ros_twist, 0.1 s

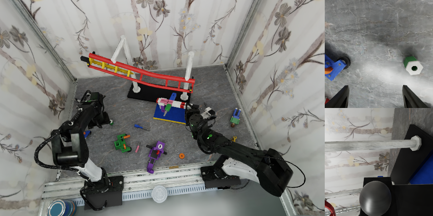R 311 -168 197, 97 7 -24, -24 -4 -97, 19. L 319 333 73, 10 20 -97, 28 -94 -16, 74. Camera -129 -4 961, 50 -3 -86, -10 -99 -2

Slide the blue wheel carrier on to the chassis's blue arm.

right_twist: {linear: {x: 0.000, y: 0.000, z: 0.000}, angular: {x: 0.00, y: 0.00, z: 0.00}}
right_gripper: {position: 0.004}
left_twist: {linear: {x: -0.035, y: 0.072, z: -0.009}, angular: {x: 0.36, y: -0.37, z: 0.51}}
left_gripper: {position: 0.085}
